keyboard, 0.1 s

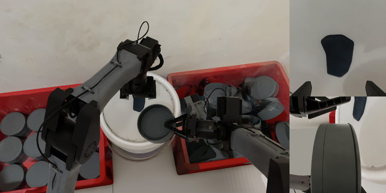R 79 628 201, -93 31 18, 32 95 3, 43. L -22 660 322, 1 100 -1, 100 -1 1, 72. Camera 718, 0 90 44, 100 0 0

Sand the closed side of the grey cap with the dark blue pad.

R> x43 L> a1 f7 w2
